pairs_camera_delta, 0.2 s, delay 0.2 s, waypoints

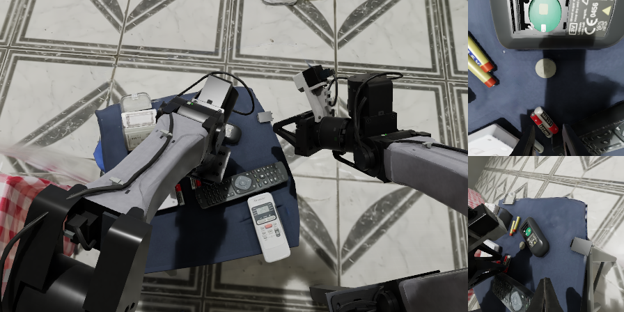R 87 -54 704, -76 -14 64, 65 -28 71, 0. L -68 25 721, -8 26 96, 96 29 0, 31. Camera 716, 0 -31 -95

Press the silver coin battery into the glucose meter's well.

R: position x=-21 y=-5 z=+7 rotation rx=+2.5 ry=-6.2 rz=-0.9 | L: position x=-1 y=-15 z=+1 rotation rx=+1.0 ry=+2.4 rz=+1.3 grip=-1
